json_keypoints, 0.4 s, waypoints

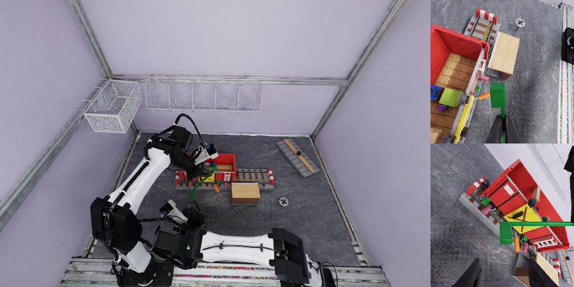R 207 146 169, 91 6 -40, 34 -67 66, 49. L 317 82 231, 1 -70 -71, -94 -25 23, 3. Camera -51 50 859, 64 1 -77, 3 -100 1
{"right": {"points": [97.4, 138.2, 217.1, 195.3, 168.7, 146.0, 218.6, 122.9, 191.7]}, "left": {"points": [316.3, 166.9, 315.9, 306.6, 79.4, 233.5, 328.3, 85.2, 228.1]}}

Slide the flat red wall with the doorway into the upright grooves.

{"right": {"points": [139.9, 141.7, 205.5, 236.1, 173.2, 131.3, 261.2, 123.2, 179.2]}, "left": {"points": [316.3, 166.9, 315.9, 308.0, 79.8, 233.2, 326.8, 84.8, 228.5]}}
